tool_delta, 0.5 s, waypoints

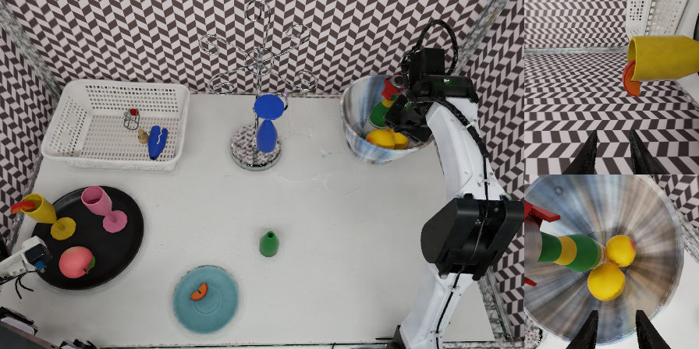R 353 672 510, 17 91 38, 81 9 -59, 39. L -509 676 245, -25 2 97, 0 100 -3, 35. Camera 851, 3 87 49, 100 -3 0

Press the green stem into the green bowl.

R441561468497497511493 L573530462467498484501
